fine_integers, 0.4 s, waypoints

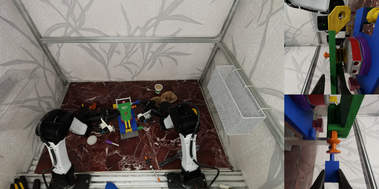R 436 -65 120, 55 84 0, 0 0 100, 23. L 341 77 146, 24 -97 1, 2 -1 -100, 23. Camera -121 -72 892, 63 0 -78, -1 -100 0
43580,-6469,12032,5646,18953,18870,2331,34130,7697,14559,-2335,20737,-20965,2258

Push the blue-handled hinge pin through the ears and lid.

43190,-6049,12010,5488,19063,18979,0,34130,7695,14564,-2317,20725,-20965,2268
